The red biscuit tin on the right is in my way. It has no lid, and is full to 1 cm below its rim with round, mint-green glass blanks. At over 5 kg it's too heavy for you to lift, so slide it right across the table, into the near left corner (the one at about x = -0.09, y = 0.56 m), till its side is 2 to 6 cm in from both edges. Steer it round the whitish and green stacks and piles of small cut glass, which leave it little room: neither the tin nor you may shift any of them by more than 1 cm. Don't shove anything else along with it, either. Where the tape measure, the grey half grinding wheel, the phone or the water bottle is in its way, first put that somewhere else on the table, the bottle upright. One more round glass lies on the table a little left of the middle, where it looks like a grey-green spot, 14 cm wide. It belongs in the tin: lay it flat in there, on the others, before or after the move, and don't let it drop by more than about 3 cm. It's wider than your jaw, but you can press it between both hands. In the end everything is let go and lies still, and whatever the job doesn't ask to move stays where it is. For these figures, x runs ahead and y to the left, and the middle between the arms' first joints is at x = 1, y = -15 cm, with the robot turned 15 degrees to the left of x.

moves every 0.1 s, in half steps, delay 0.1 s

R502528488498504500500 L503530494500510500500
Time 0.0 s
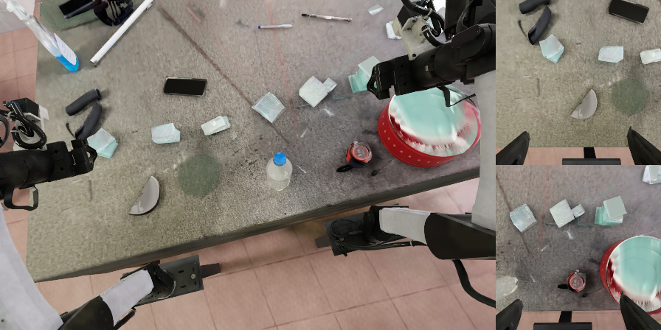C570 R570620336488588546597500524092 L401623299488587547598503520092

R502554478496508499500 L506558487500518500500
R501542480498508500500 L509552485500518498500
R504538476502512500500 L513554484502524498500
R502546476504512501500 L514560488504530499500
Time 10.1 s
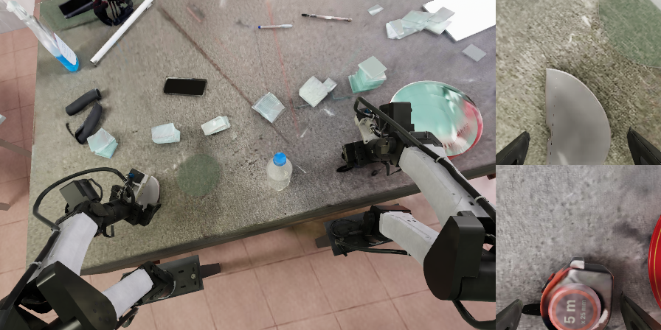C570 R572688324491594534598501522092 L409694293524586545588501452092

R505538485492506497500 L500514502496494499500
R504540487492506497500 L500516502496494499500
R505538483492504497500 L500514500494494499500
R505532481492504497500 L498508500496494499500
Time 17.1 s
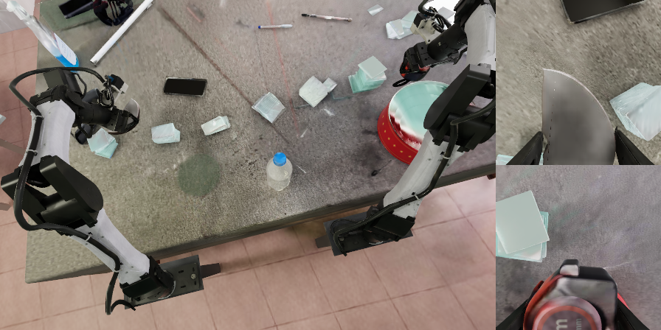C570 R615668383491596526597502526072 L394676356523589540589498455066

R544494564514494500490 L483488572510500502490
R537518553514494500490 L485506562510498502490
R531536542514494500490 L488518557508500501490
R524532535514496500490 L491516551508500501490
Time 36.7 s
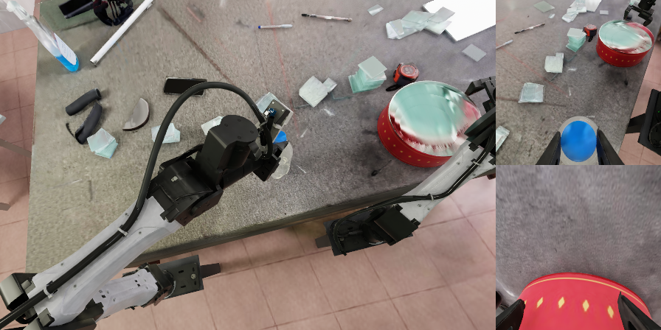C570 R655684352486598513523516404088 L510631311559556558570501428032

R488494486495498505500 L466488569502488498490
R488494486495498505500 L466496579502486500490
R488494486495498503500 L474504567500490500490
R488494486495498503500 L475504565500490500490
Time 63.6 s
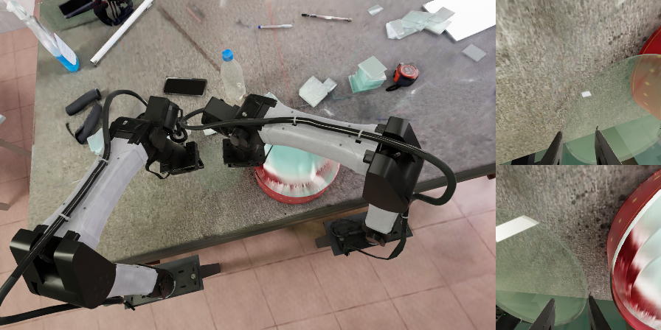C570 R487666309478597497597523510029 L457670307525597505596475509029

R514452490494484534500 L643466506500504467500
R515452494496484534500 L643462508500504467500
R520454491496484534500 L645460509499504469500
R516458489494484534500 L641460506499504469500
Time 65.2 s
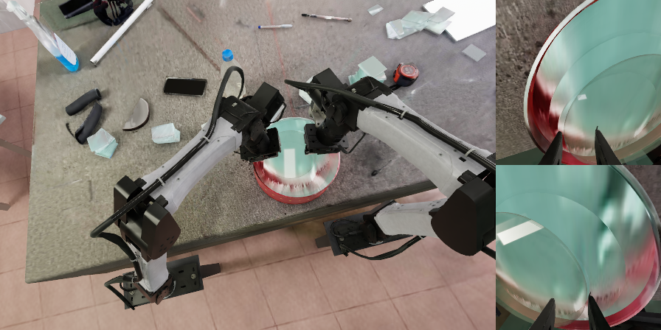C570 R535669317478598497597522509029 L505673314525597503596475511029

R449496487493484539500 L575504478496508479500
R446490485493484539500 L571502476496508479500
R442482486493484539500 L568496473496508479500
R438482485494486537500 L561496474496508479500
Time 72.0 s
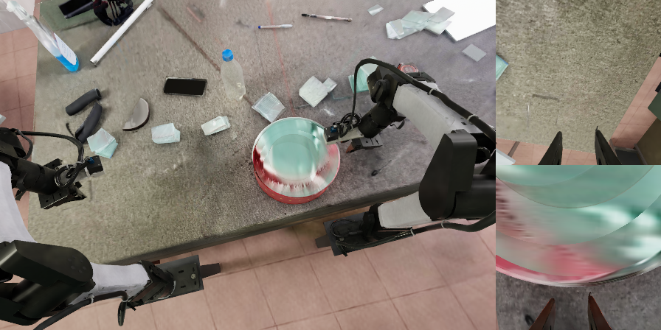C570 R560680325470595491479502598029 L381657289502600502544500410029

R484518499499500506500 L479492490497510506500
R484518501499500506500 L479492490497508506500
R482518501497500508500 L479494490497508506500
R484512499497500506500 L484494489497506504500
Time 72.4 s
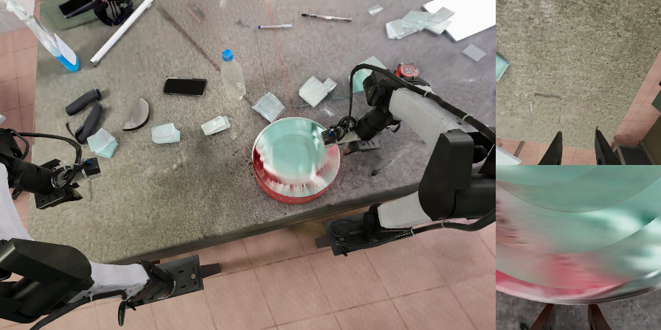C570 R559683325469595491477502597029 L379657289502600501541500409029

R488508500497502506500 L487494492497504504500
R489504502499502506500 L489492492
R491504505499502506500 L491492492
R491502505499502506500 L491492492
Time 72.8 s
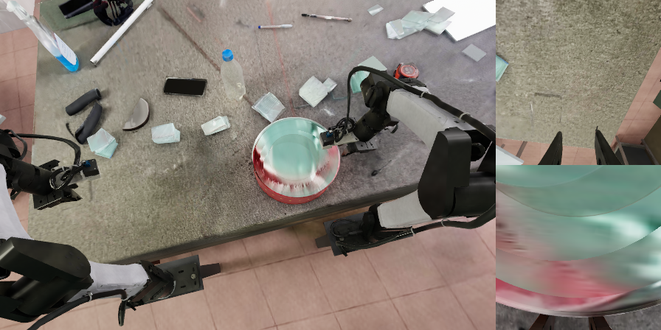C570 R558684325469595490477502597029 L379657289502600501539500408029

R491502505499502506500 L491494492
R491502505499502506500 L491494492
R491502505499502506500 L491494492
R491502505499502506500 L491494492
R493502503 L491494492
R496500501 L491494494
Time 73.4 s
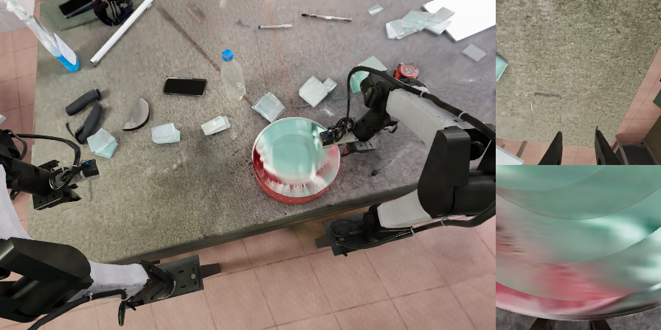C570 R558684325468594490477502597029 L378656288501600500539500408029

L494494497
L496496497
hold
hold
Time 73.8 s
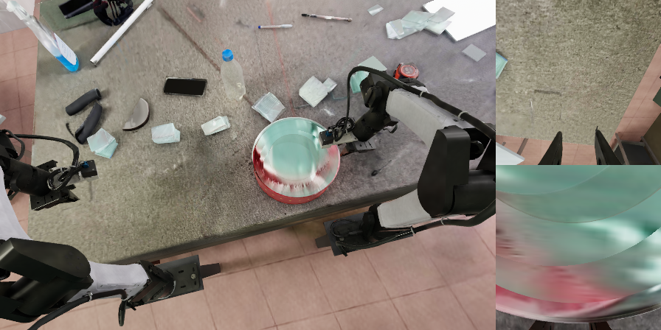C570 R557684325467594490477502597029 L378656288500600500539500408029

R492500499500502500540
R485500495500502500540
R481500493500502500540
R481498493500502500522
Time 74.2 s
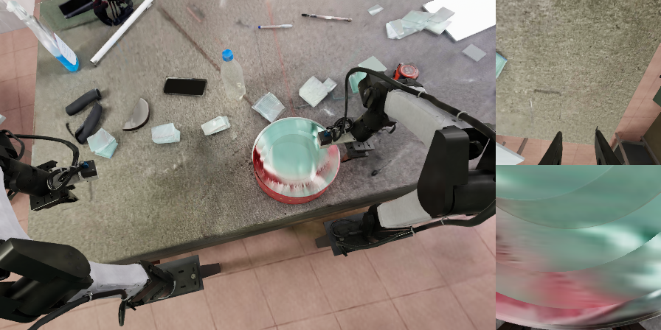C570 R555685324467594490478503597079 L378656288500600500539500408029

R481496495502502500511
R480494497
R467486492501500508500
R451476488501498518500
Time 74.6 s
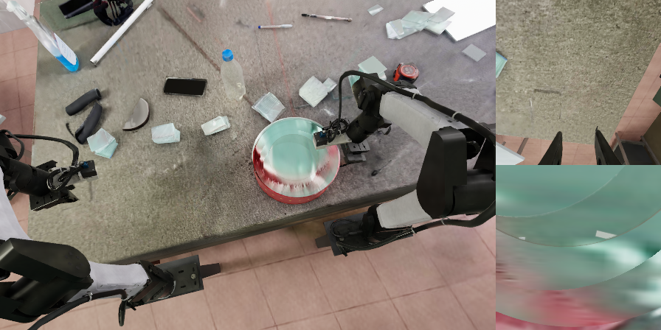C570 R554685324468594490481504598090 L378656288500600500539500408029

R440470484499494528500
R426464479500492536500
R419460478499492542500
R411454474498492546500
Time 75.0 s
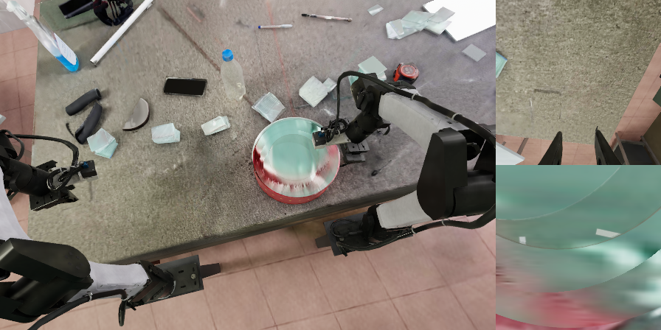C570 R554685324469595491481503598090 L378656288500600500539500408029

R401452473495492550500
R393448471495492554500
R387448470494492556500
R385448470495492554500
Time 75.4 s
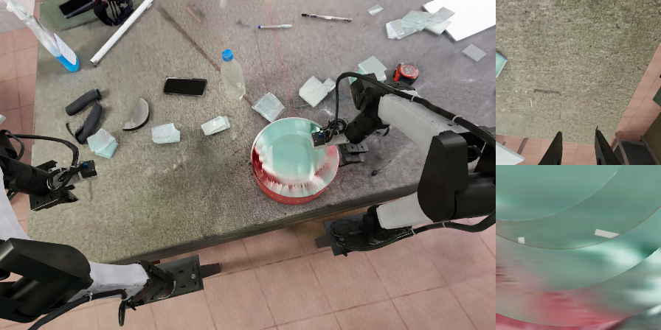C570 R552685324468594492482503598091 L378656288500600500539500408029

R380448467493492552500
R378448467491492551500
R374450466492492547500
R372452468492492545500
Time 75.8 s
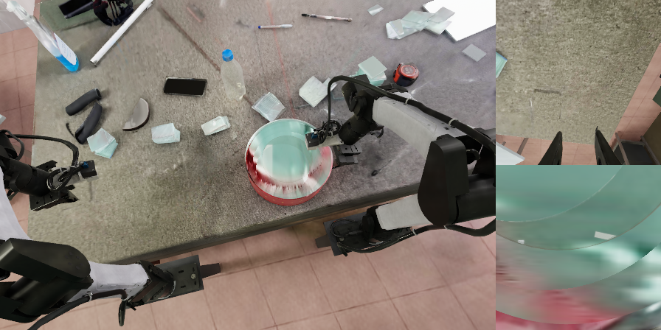C570 R547684323467594492482502598091 L378656288500600500539500408029

R365452469491492543500
R363454470491492539500
R353452469489492541500
R347450468489492541500
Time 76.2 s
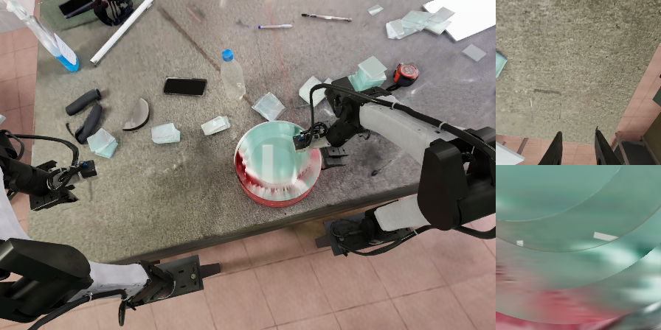C570 R538684322469595493481501598091 L378656288500600500539500408029

R367450471489492543500
R365446471487490542500
R359444468487488540500
R347444468489486539500
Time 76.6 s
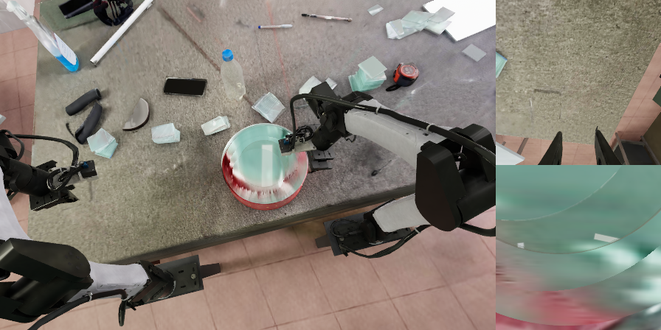C570 R530685320469595492482502598091 L378656288500600500539500408029

R359442470489486543500
R356442467488484545500
R354440465489484543500
R369440469491486541500
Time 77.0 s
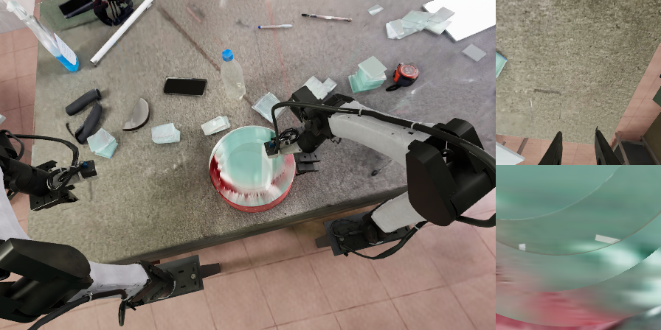C570 R521685319470595491481503598091 L378656288500600500539500408029

R360438464491486541500
R353436460489486541500
R366436465491484539500
R357434461491484541500
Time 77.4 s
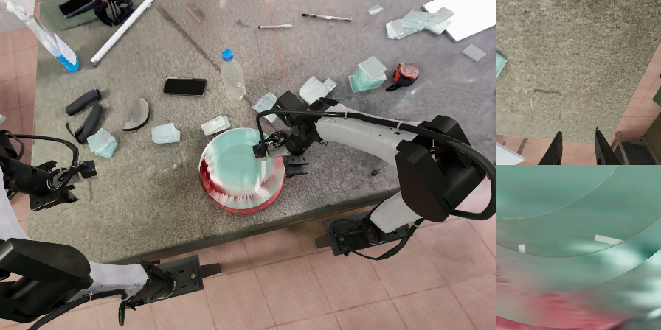C570 R513685317470595492481503598091 L378656288500600500539500408029

R376434466491484541500
R366434463491484539500
R353432458491484539500
R362432462491484539500
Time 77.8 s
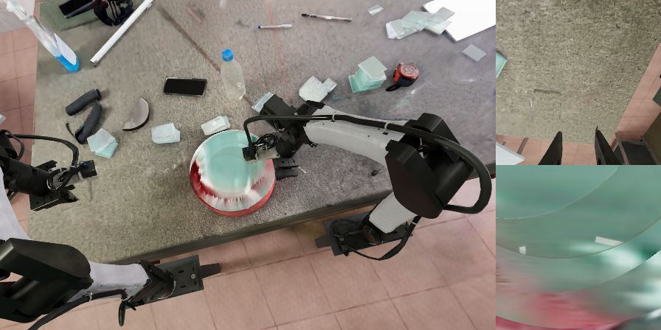C570 R507685316471595492481503598091 L378656288500600500539500408029

R379432463491484541500
R373432460491484541500
R361432458491484539500
R367432461492484537500
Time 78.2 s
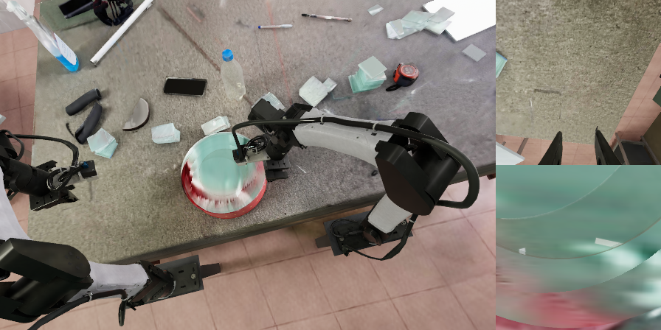C570 R501685315471595492482503598091 L378656288500600500539500408029

R377432460491484541500
R372432456491484539500
R362432452492484537500
R367432457492484537500
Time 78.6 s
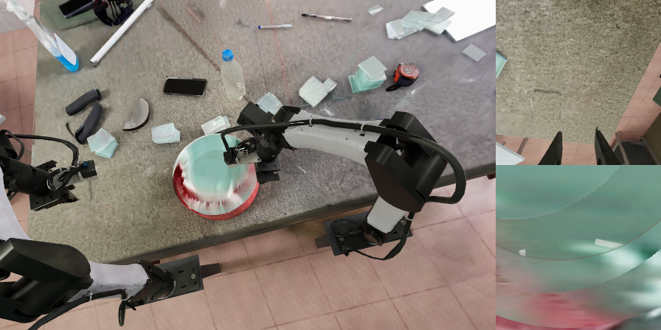C570 R495685313471595492482503598091 L378656288500600500539500408029

R377432459491484539500
R372430454489484539500
R363430450492484535500
R368430453492484537500
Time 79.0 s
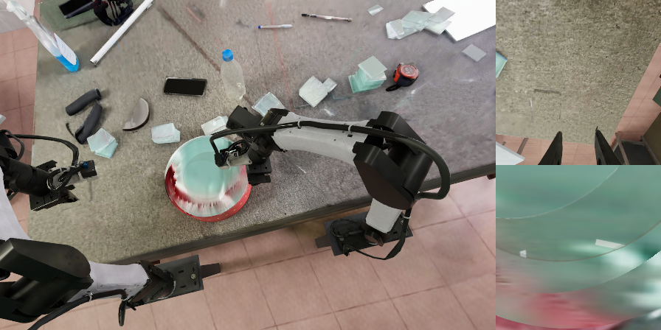C570 R489685312472596492482503598091 L378656288500600500539500408029

R378430455491484539500
R371430449491484539500
R361430448492484537500
R366432451492484537500
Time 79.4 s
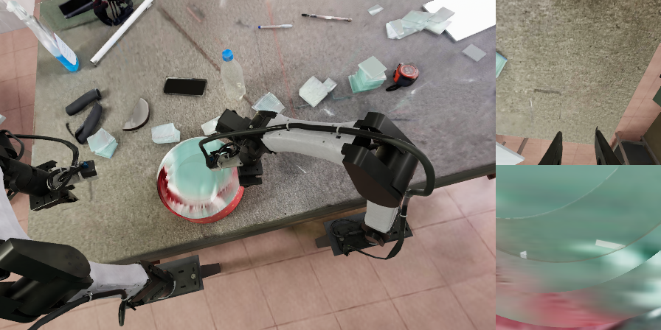C570 R484685311472596492483503598091 L378656288500600500539500408029

R377430450491484539500
R371430447491484539500
R361430446494484537500
R369430447494484537500
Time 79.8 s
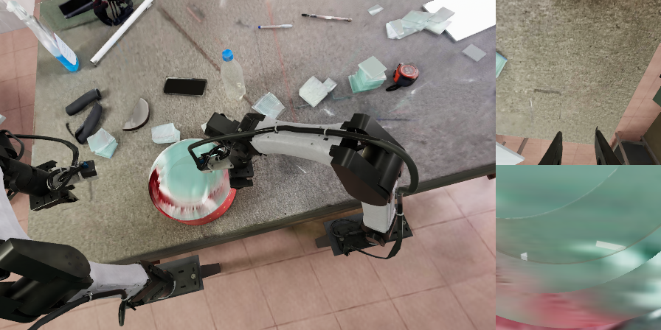C570 R478685310472596492483504598091 L378656288500600500539500408029

R379430449493484539500
R373428446494484537500
R364430442492484535500
R369430445494484535500
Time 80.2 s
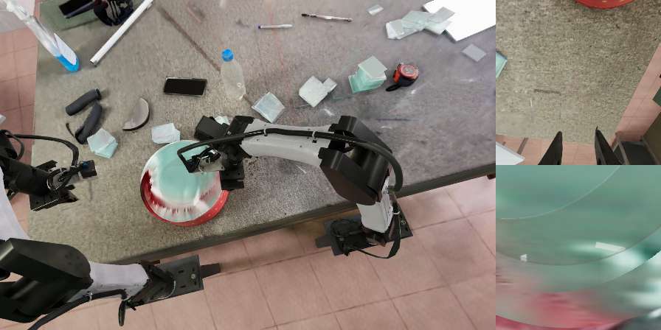C570 R472685308473596492483504599091 L378656288500600500539500408029

R379430447493484539500
R378430442493484539500
R374430442494484535500
R380430445494484535500
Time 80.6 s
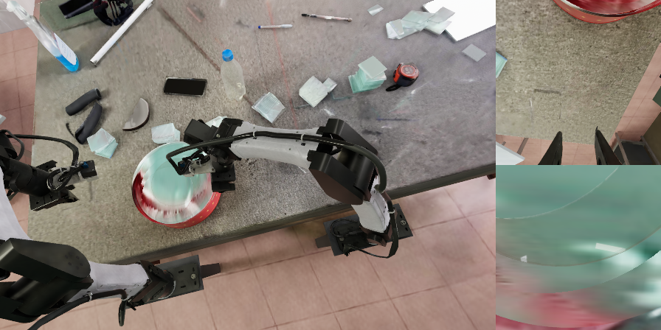C570 R466685307472596492483503599091 L378656288500600500539500408029

R386430446494484537500
R386430444494486537500
R386432442494484535500
R386432444494484535500
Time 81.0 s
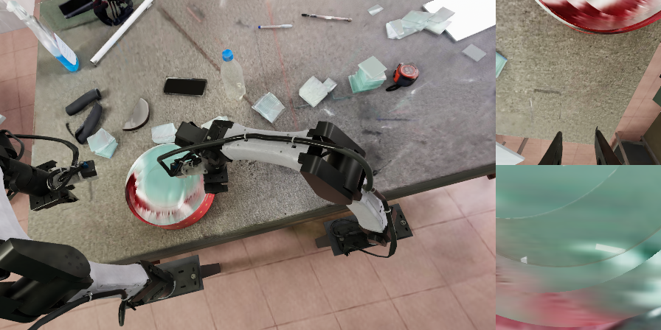C570 R461685306472596492484503599091 L378656288500600500539500408029

R384432441494484535500
R390432442494484535500
R394432441494484535500
R402434443494484535500
